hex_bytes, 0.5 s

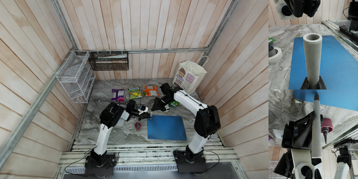R 127 739 419, -65 74 -15, 20 -2 -98, 6. L 115 836 412, 97 11 -23, -23 -1 -97, 13. Camera 905, -1 76 64, 100 2 0

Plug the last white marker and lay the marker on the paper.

8067FE8067F9802806F668047FD7FE800800800FFF
